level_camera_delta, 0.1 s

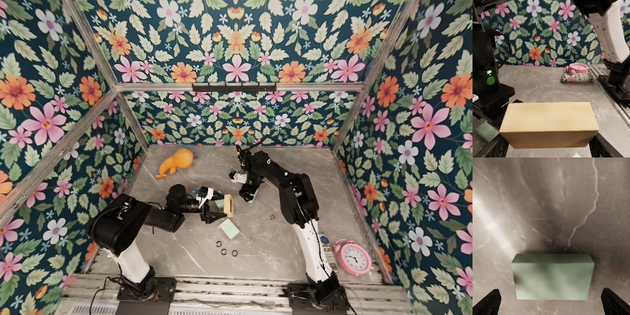R 47 811 502, -6 100 2, 46 1 89, 92. L -67 699 370, 100 5 1, 1 -2 -100, 76. Camera 853, -2 74 67, 100 3 0

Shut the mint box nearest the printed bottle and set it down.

R504511501500501500501 L500500500500500500498
